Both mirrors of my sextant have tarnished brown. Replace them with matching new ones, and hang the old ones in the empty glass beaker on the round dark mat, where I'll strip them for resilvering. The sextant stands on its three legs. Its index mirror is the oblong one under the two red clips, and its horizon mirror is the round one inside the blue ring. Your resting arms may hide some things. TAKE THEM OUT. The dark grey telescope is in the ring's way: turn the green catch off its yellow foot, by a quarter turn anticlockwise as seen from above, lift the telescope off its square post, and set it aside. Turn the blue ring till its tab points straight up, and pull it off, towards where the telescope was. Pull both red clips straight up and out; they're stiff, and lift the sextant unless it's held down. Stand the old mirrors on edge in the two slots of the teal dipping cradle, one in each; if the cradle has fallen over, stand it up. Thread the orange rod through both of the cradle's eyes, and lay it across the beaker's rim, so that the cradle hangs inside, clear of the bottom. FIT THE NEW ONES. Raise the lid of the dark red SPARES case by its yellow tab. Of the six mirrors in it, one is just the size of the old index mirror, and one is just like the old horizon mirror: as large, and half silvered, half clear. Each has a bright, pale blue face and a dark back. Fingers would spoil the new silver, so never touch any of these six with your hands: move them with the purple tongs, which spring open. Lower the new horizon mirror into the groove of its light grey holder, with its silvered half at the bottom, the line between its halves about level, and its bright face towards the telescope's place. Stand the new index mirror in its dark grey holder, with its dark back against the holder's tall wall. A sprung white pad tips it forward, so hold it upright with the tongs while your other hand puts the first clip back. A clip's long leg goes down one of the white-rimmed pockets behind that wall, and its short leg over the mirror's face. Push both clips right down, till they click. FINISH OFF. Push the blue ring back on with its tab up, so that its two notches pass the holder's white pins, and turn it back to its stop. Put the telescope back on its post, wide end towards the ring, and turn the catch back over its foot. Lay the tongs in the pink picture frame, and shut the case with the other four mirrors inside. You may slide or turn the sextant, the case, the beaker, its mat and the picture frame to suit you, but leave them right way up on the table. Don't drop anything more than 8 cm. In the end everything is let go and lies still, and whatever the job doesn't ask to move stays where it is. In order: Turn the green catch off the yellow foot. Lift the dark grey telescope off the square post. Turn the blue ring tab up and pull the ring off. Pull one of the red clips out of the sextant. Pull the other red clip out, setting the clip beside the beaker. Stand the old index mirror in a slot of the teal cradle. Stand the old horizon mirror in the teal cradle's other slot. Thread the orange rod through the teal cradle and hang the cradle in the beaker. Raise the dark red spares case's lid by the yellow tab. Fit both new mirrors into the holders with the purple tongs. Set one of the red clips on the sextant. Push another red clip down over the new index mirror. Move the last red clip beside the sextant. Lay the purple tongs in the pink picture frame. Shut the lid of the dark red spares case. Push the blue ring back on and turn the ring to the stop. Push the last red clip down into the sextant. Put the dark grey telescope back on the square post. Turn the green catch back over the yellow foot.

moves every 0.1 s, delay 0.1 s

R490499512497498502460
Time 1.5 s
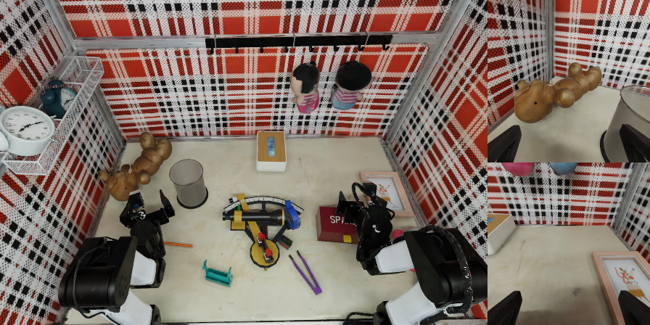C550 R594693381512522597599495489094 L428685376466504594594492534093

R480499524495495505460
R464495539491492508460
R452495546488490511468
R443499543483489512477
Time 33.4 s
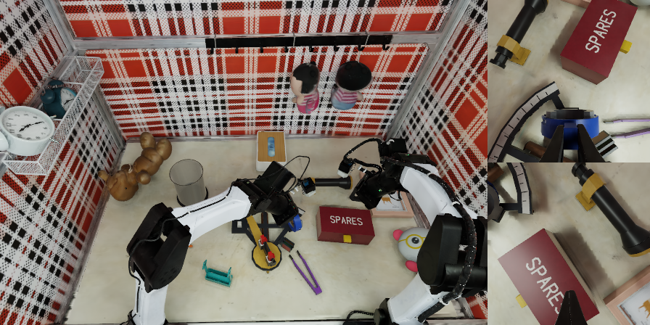C550 R586689373469591527564500577000 L543692360558578523536500407012

hold
L493500499
L488500497
L482500493
L479499492
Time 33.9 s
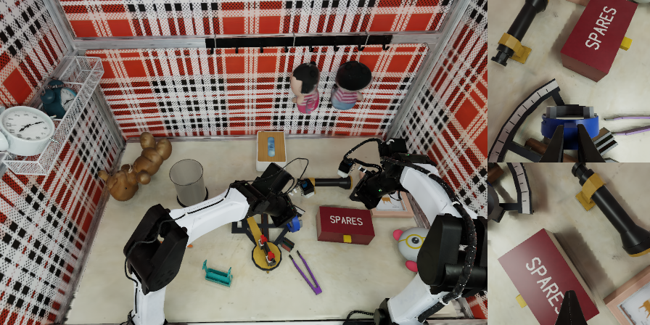C550 R586689373469591527564500577000 L541692359557578524537502407012

L475494496499498498490
L473491500499497498490
L472480518500492496490
L473469533501488495490
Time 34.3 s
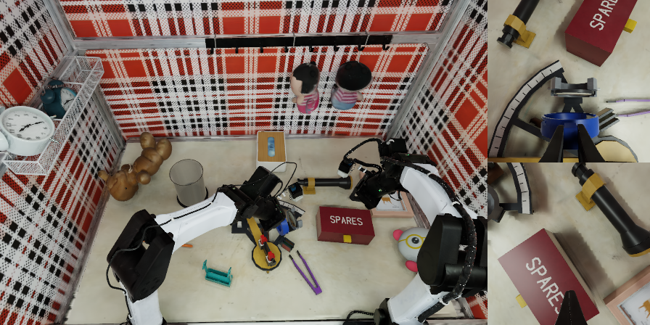C550 R586689373469591527564500577000 L532692358555579526539503408012

L473461548501484494490
L475455557501481494490
L476456562501479494490
L475467562499478496490
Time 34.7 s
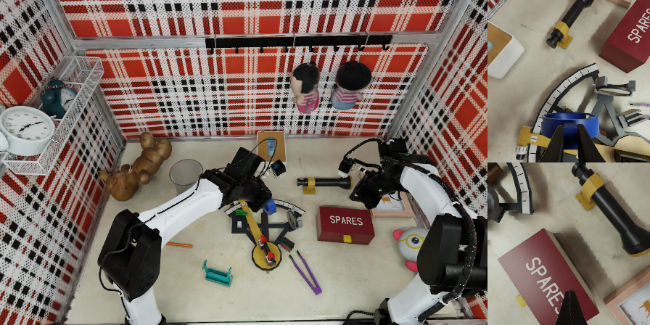C550 R586689373469591527564500577000 L522681373552576539554506416012

L471488561495477499490
L468501561492476502490
L468516561491477504490
L469525560491478505490
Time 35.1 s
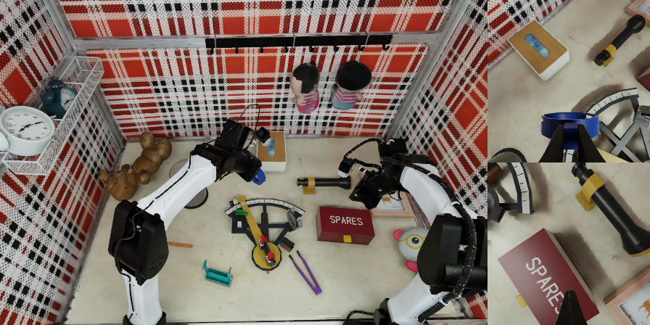C550 R586689373469591527564500577000 L513673394542575551572507431012

L479543551491486504490
L489556544490493502490
L499558530493500497490
L506553523497505492490
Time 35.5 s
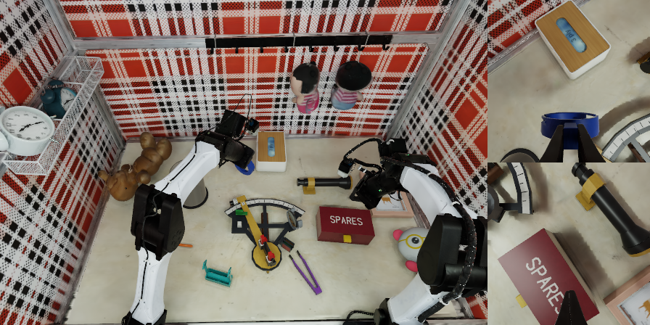C550 R586689373469591527564500577000 L506685410529581551581507442012

L509541514500506491490
L511533512502505491490
L511526511503503492490
L510524509502503493490
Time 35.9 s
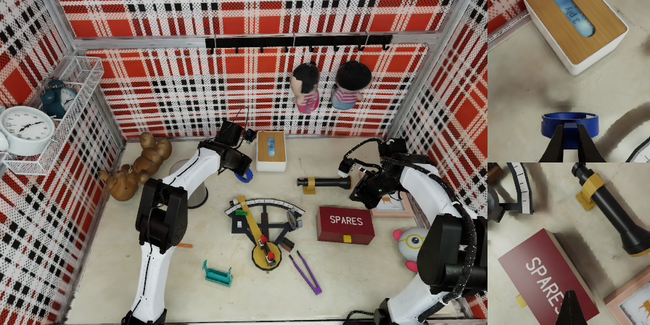C550 R586689373469591527564500577000 L505698412532582548580504440012

L509517509501502494490
L508511509501502495490
L507508508500501495490
L506508506499501495490
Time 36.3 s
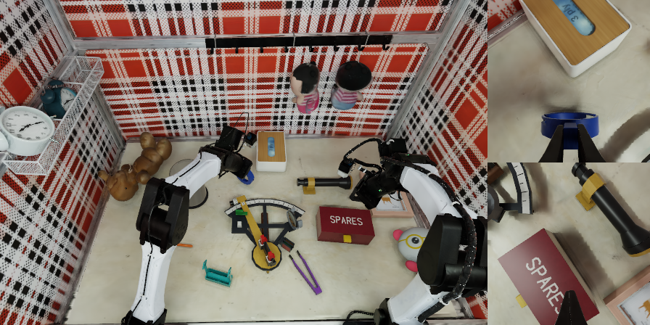C550 R586689373469591527564500577000 L506701413534580549579504439012

L506509505499501496490
L506509505499501496490
L504508504499501496490
L503504503499501497490
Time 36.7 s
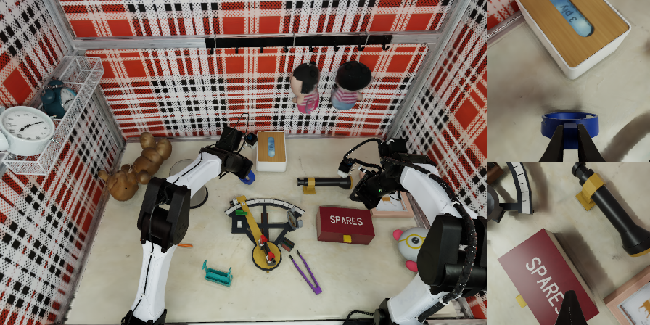C550 R586689373469591527564500577000 L507702414536580549579502438012

L501500502
hold
hold
hold
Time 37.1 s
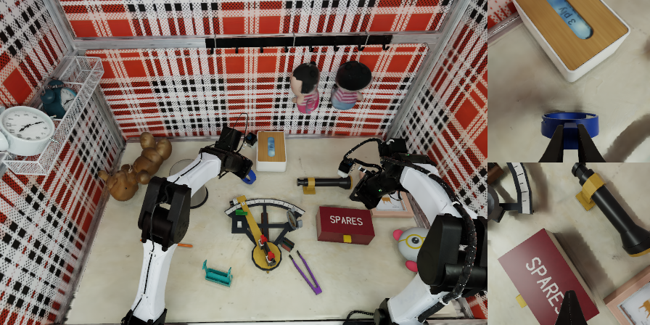C550 R586689373469591527564500577000 L508703415538579548578500438012

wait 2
L500500499499499500535
L499500499500499500535
L499500499500500501526
hold
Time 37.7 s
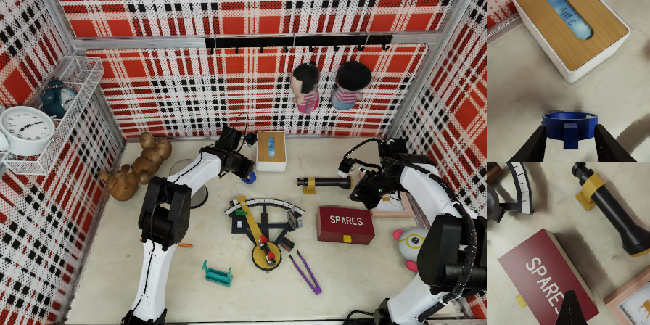C550 R586689373468591526564500577000 L508703415538579548578500438045

hold
hold
hold
hold
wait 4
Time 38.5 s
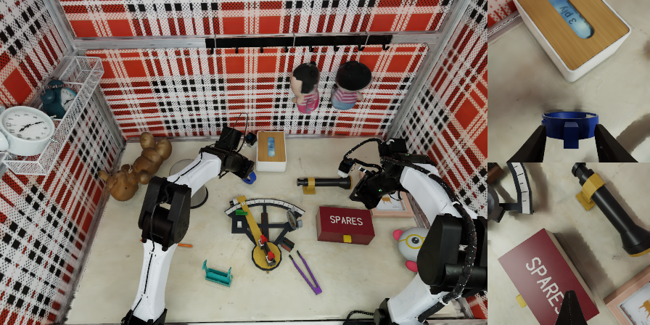C550 R586689373468591526564500577000 L507703415538579548579500438045

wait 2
L496490493
L491480487
R491488499498501502500 L488466474500501500500
R481475498495502504500 L488447466501503499500
R467459496491503506500 L494437456502506499500
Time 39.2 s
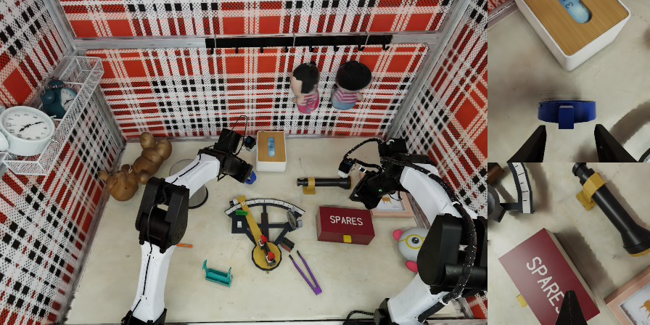C550 R586688373468591526565501576000 L505702409536582545578500437045

R453448494489504508500 L501438447502509499500
R443451487485503509500 L508454435500513500500
R440458480481503509500 L513469427497515501500
R436474478478501508500 L516480423496517501482
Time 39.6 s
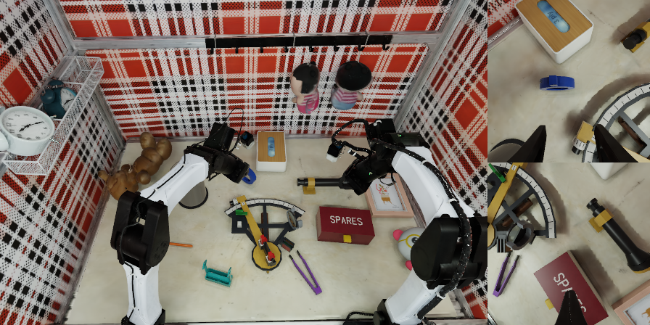C550 R572673375463590521564509577000 L503684395539580545574503432045

R433485477477499507500 L514483423496518501482
R432503478478498506500 L510486423496518501489
R434515480479497505500 L508487424497518501500
R440528482481497503500 L507493423497519501500
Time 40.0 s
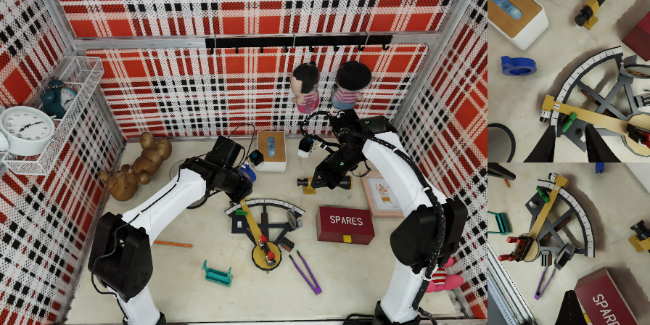C550 R550670370456590501558527577000 L507680372543583535561502421028

R444534485483497502500 L506500423497519501500
R449541485486497501500 L508512431497518501500
R452545484487498501500 L510521440497517501500
R460549481488498500500 L513526461498512500500
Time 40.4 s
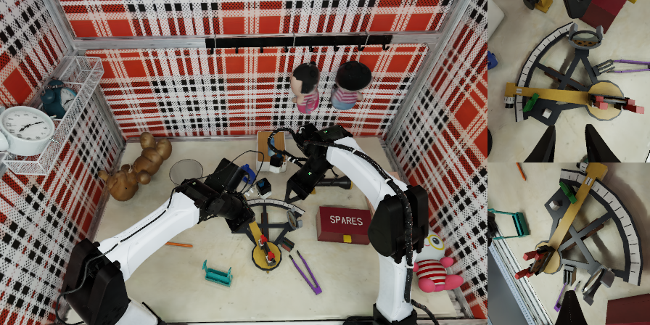C550 R532683365456588482553541574000 L509682348546586524545501410027

R465550480489499499500 L517527479499508498500
R473542483492500499500 L515513494501504496500
R478534486495501500500 L512503500502502496500
R485518494 L509499501501501496500
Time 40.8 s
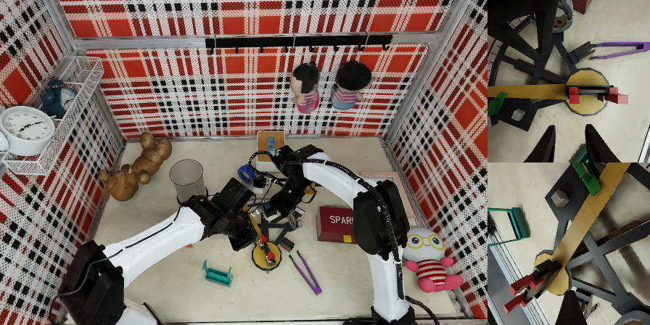C550 R523699357459586470553549570000 L511690340545587518537500407027

R490507499 L507499499500501497500
R493501501 L506500498
R495500499 L505500498
R496500498 L504501497
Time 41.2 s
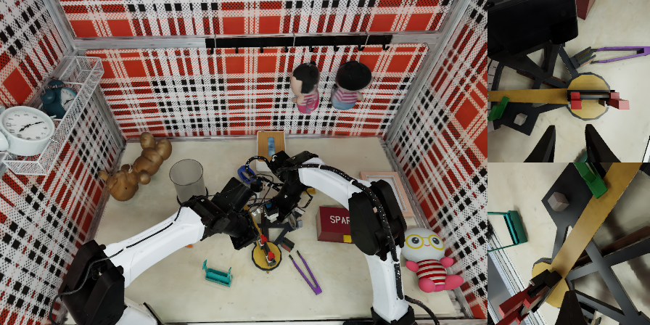C550 R521702357458586470553549569000 L512689341547586519537501407027

R497500497 L503501498
R497500497 L502501498
R498500498
hold
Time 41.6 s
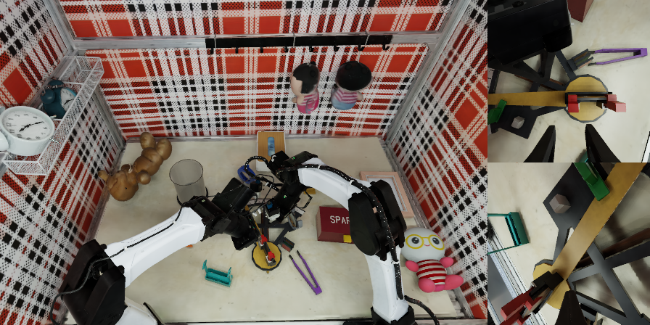C550 R520702356458586470553550569000 L513690341548586518536500407027

hold
hold
hold
hold
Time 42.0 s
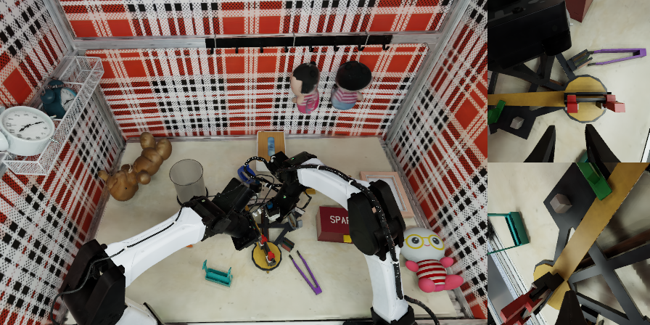C550 R520703356458586470553550568000 L513690340548586518536500407027

hold
R495508496500499500500
R490516492
R488521490501498500500 L503509500501500499500
R489524490 L508517500
R491521496 L511523502
R494519500 L515522506
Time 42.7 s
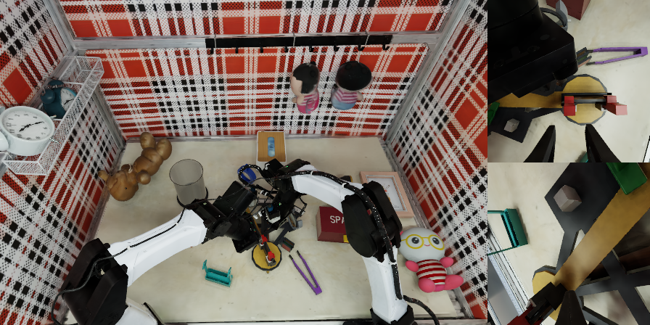C550 R517708352460586468552551569000 L514693339548586517535499406027

R496519502 L511511509503499498500
R498520501 L507503508503499498500
R499516501 L503497507504498498500
R501515501 L502496505503498499500
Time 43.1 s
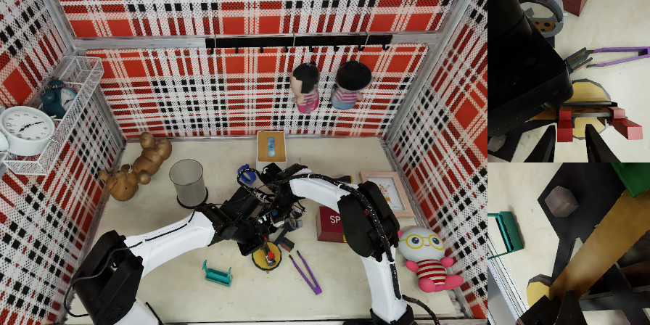C550 R515711352458585468551551569000 L517698340549586517535498406027

R503515501 L500498504
R504515501501500497500 L499498504
R504515501501500497500 L499498503
R504515501501500497500 L499498502
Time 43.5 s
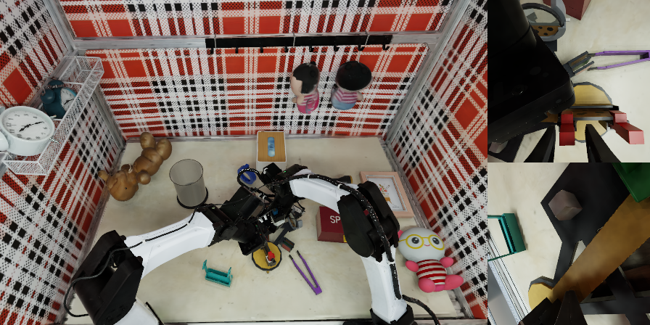C550 R515711352456584468551552568000 L517698341549585518536499407027

R505515501501500497500 L499498501
R505515501501500496500
R505515501502500496500
R506515501502500496500
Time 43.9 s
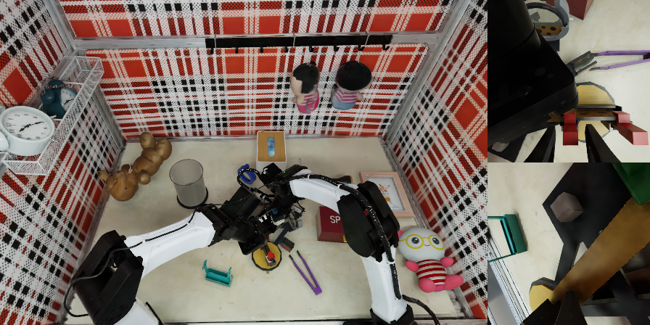C550 R514711352456584468550553568000 L517698341549585519537500407027

R506515501502500496500
R506514501501500495500
R507514501502500495500
R507514501502499495500
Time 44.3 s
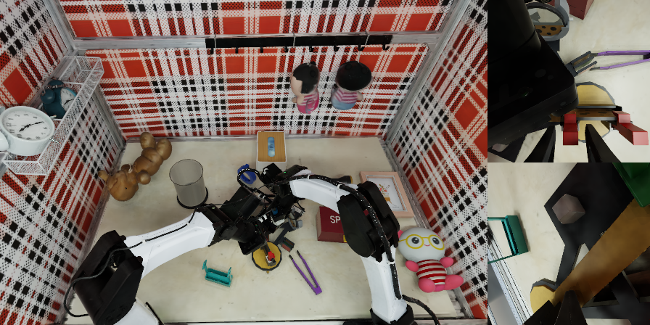C550 R514711352455583468550554568000 L517698341549585519537500407027

R507514501502499495500 L500499500500501499473
R507514501502499495500 L500500500500501500473
R507514501502499495500 L500501500500501500490
R507514501502499495500 L500501500500501500490
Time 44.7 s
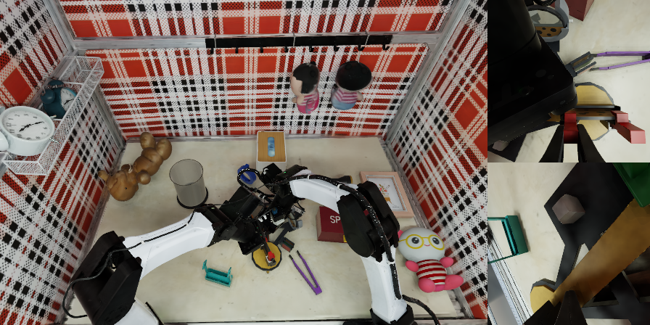C550 R514711352455583468550554568000 L517698341549585519537500407011

R507514501502499495500 L500500500500501500490
R507514501502499495500 L502486501
R507514501502499495500 L505472502
R507514501502499495500 L506461503500500500490
R507514501502499495500 L508455503
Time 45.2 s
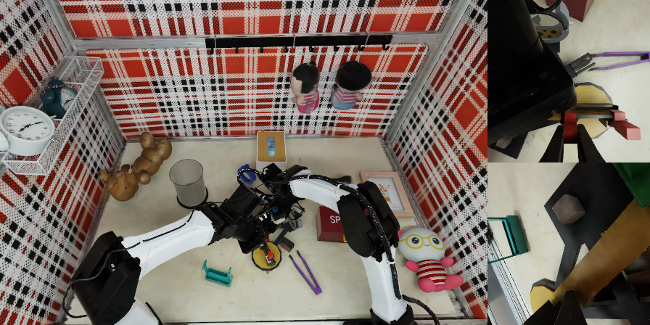C550 R514711352455583468550554568000 L517695341548586519536500407012

R507514501502499495500 L508467502
R507514501502500495500 L507478502
R507514501502499495500 L505488501
R507514501502499495500 L501494500
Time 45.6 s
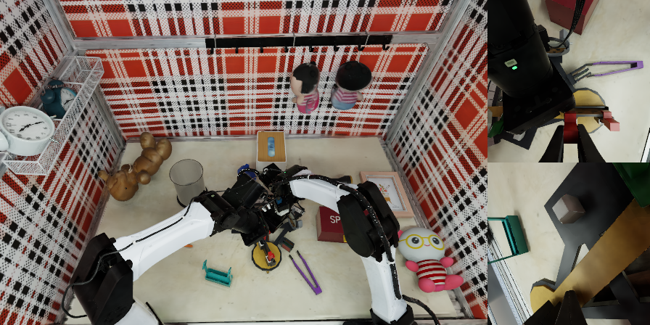C550 R514711352455583468550554568000 L519686342549585519536501407012

R507514501502499495500 L502494500
R507514501502499495500 L502493500
R507514501502499495500 L502493500
R507514501502499495500 L502495500
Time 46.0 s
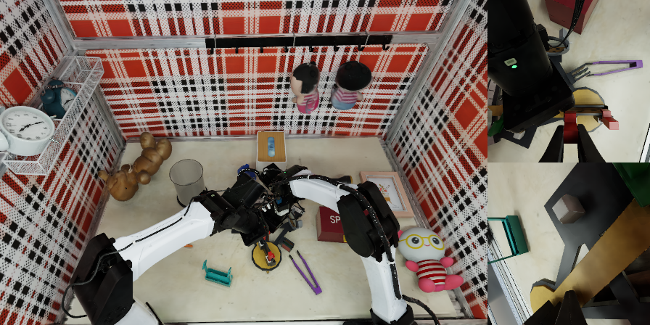C550 R514711352455583468550554568000 L519686342548585519536500407012

R507514501502499495500 L501497500
R507514501502499495500
R507514501502499495500
R507514501502499495500
R507514501502499495500
R507514501502499495500 L498489496499501501508
R507514501502499495500 L495480492498501502500
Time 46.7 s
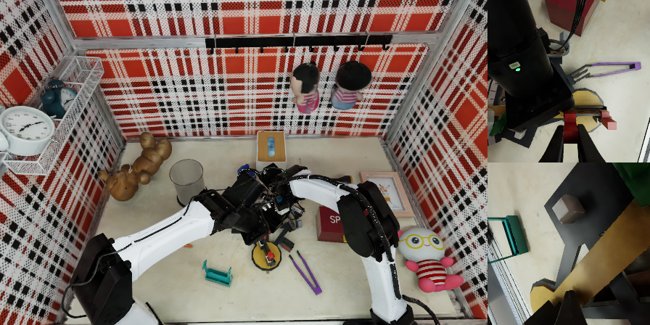C550 R514711352455583468550554568000 L519685342549585519536500407012

R507514501502499495500 L480481488495501506500
R507514501502499495500 L464489484492501510500
R507514501502499495500 L443508486488498516500
R507514501502499495500 L429522492486496520500
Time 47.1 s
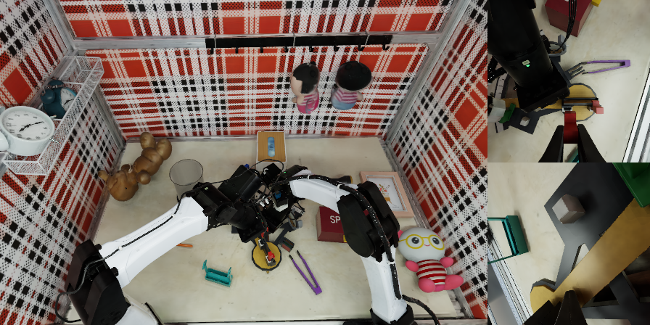C550 R514711352455583468550554568000 L515677340546587517536499407012

R507514501502499495500 L422530499485494522500
R507514501502499495500 L421533500485495522500
R507514501502499495500 L421535499485495522500
R507514501502499495500 L420538498484495522500
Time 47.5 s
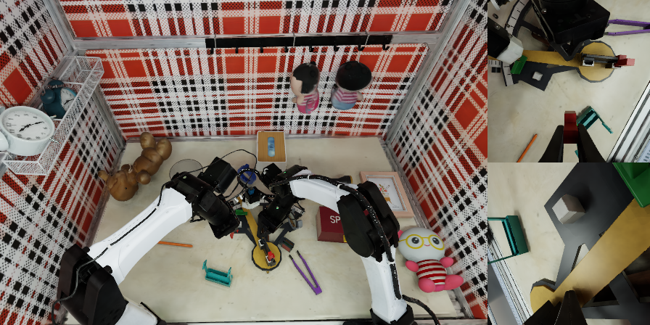C550 R514711352455583468550554568000 L494681342531595511546496411012

R507514501502499495500 L420539496483495521500
R507514501502499495500 L421540495482496520500
R507514501502499495500 L421538491481496519500
R507514501502499495500 L421536488481497517500
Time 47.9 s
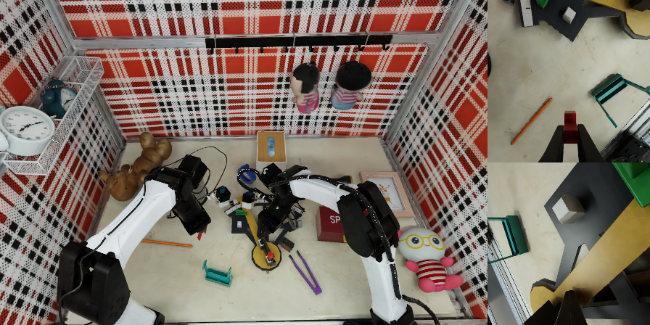C550 R514711352455583468550554568000 L471688346514599503556495417012

R507514501502499495500 L422533484480498516500
R507514501502499495500 L422531480479498514500
R507514501502499495500 L423530477478499513500
R507514501502499495500 L424528473478500511500
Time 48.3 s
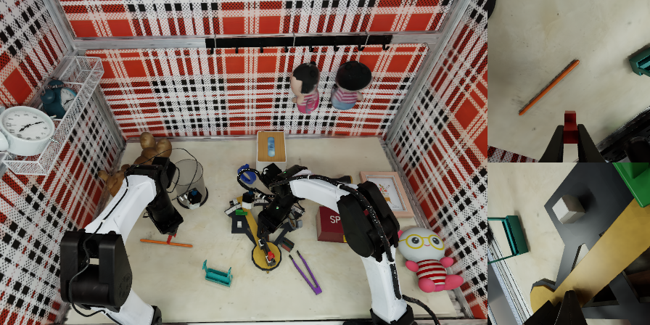C550 R514711352455583468550554568000 L447695346502600493564493424012

R507514501502499495500 L425527470478501510500
R507514501502499495500 L426525469478502508500
R507514501502499495500 L427524471479505508500
R507514501502499495500 L427522475481506508500
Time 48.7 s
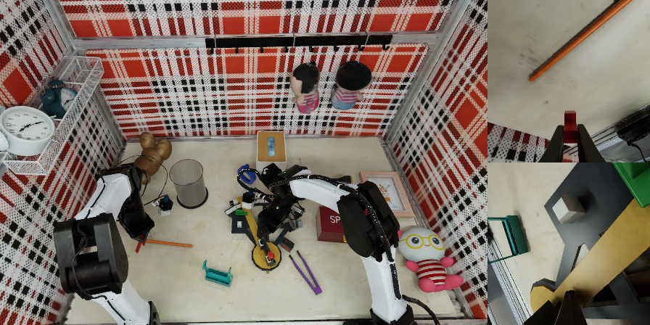C550 R514711352455583468550554568000 L423702343493598479570490429012

R507514501502499495500 L430518491487510510500
R507514501502499495500 L432515504492513511500
R507514501502499495500 L449515518497515512500
R507514501502499495500 L463516526500516512500
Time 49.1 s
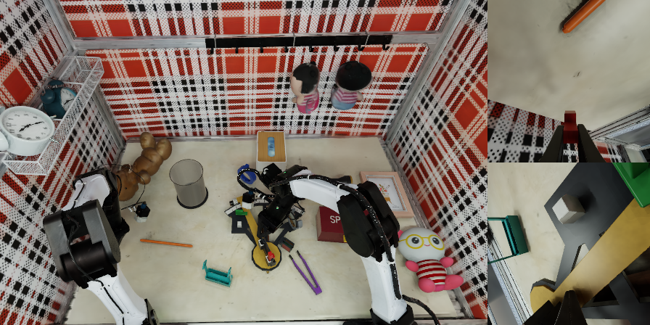C550 R514711352455583468550554568000 L402706343483595474568493427012

R507514501502499495500 L480522521499514508500
R507514501502499495500 L488529514498510506500
R507514501502499495500 L496532505496507503500
R507514501502499495500 L500534497494505501500
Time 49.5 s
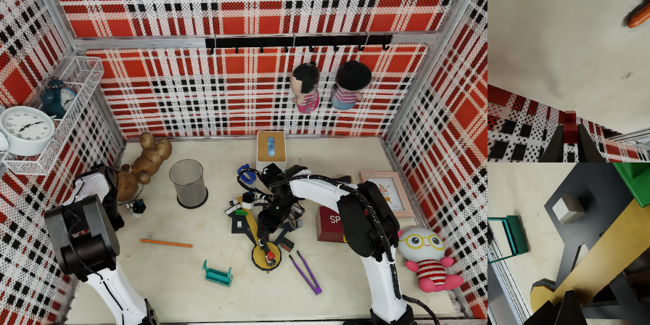C550 R514711352455583468550554568000 L395710352471594483560504420012

R507514501502499495500 L504532492492503500500
R507514501502499495500 L507530492492502500500
R507514501502499495500 L508529492492502499500
R507514501502499495500 L509529490491501499500
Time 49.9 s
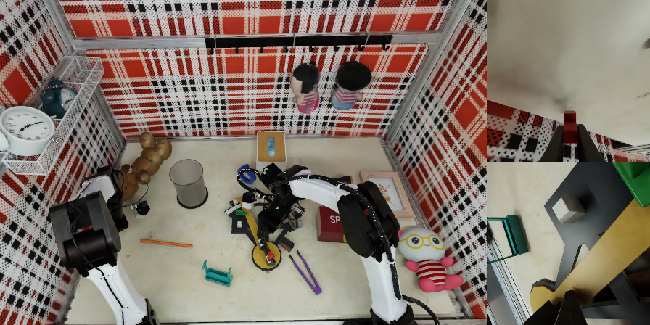C550 R514711352455583468550554568000 L396715355469594485558506418012

R507514501502499495500 L506524487491500499500
R507514501502499495500 L504521485491499499500
R507514501502499495500 L504521484492499498500
R507514501502499495500 L504521484492499498500
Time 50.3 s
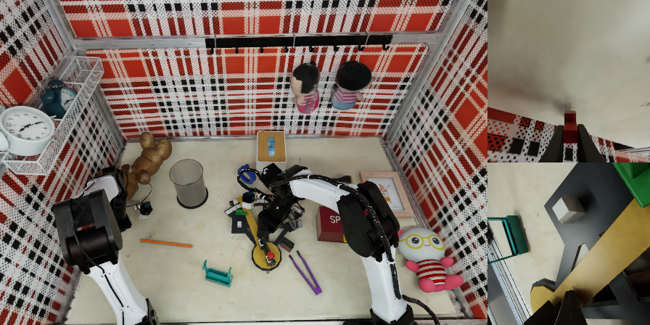C550 R514711352455583468550554568000 L396716356467593485557506418012

R507514501502499495500 L504521484492500497500
R507514501502499495500 L504520483491500497500
R507514501502499495500 L505520484492500497500
R507514501502499495500 L505516486493500497500
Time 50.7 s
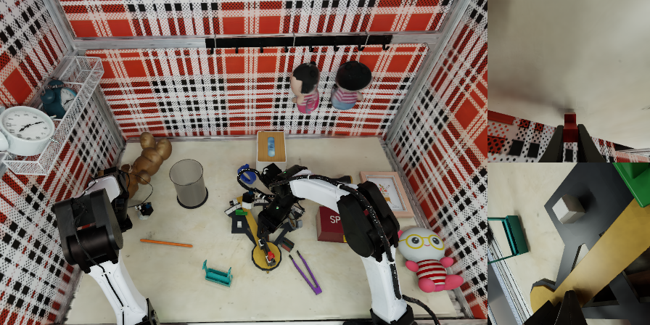C550 R514711352455583468550554568000 L396718356466593484556506418012

R507514501502499495500 L504512487494499497500
R507514501502499495500 L504511487494499496500
R507514501502499495500 L504511487494499496500
R507514501502499495500 L504511487494499496500
R507514501502499495500 L504511487494499496500
R507514501502499495500 L504511487494499496500
R507514501502499495500 L504511487494499496500
R507514501502499495500 L504511487494499496500
R507514501502499495500 L504510487494499496500
R507514501502499495500 L504510487494499496500
R507514501502499495500 L504511487494499496509
R507514501502499495500 L504511487494499496500
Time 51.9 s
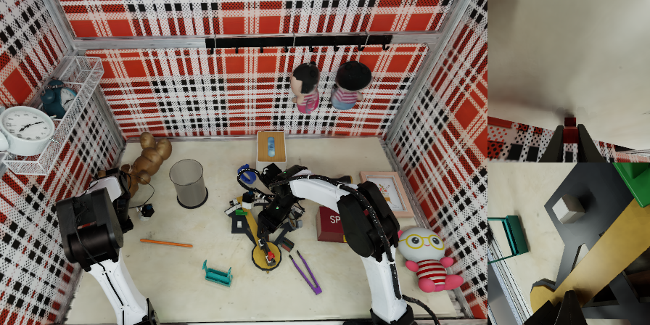C550 R514711352455583468550554568000 L397719356466593483556506417012

R507514501502499495500 L504511487494499496500
R507514501502499495500 L503509487495499497500
R507514501502499495500 L501500492
R507514501502499495500 L500497495
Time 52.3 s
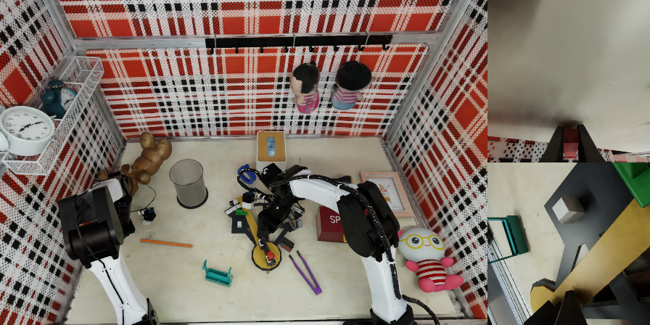C550 R514711352455583468550554568000 L398723354468593479556501417012

R507514501502499495500 L500497495
R507514501502499495500 L500497496
R507514501502499495500 L500497496
R507514501502499495500 L500497496
R507514501502499495500 L500497497
R507514501502499495500 L501497498
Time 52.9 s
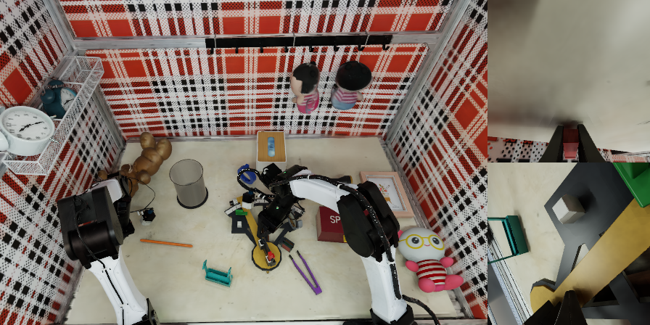C550 R514711352455583468550554568000 L397723353469593479557500418012

R507514501502499495500 L501497499
R507514501502499495500 L501497499
R507514501502499495500 L500497500
R507514501502499495500 L500497501
